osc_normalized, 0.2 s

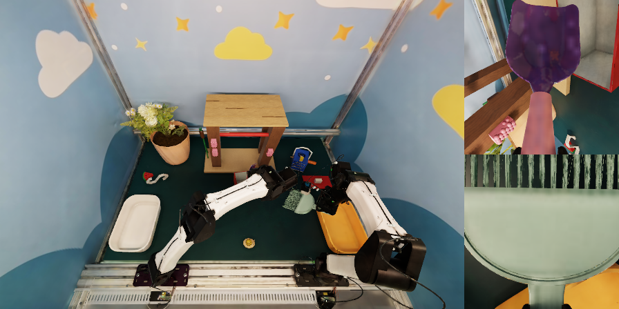R 230 -330 134, 8 9 -99, 82 -57 1, 22. L 341 -33 203, 74 30 -60, -65 8 -76, 22. Camera -105 57 884, 64 -2 -77, 0 -100 2

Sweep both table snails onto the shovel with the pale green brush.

[-0.050, 0.057, -0.022, 0.000, 0.000, 0.060, 0.89, -0.004, 0.009, 0.064, 0.005, 0.008, -0.001, 0.90]
